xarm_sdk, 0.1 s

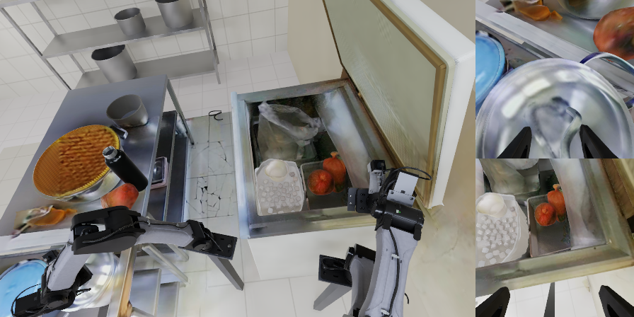R 193 -253 529, 63 8 -77, 12 -99 0, 92. L -199 660 422, 40 64 -65, 81 -58 -7, 51. Camera -220 -49 1243, 55 25 -80, 24 -96 -14
right.set_servo_cartesian([193.0, -253.1, 528.6, -179.7, -39.4, 6.6])
right.set_gripper_position(850)
left.set_servo_cartesian([-199.5, 659.7, 422.1, -173.5, -49.1, 49.2])
left.set_gripper_position(469)

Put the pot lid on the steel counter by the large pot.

right.set_servo_cartesian([193.2, -253.2, 528.6, -179.7, -39.4, 6.7])
left.set_servo_cartesian([-189.4, 652.2, 412.3, -179.0, -47.3, 53.3])
left.set_gripper_position(463)
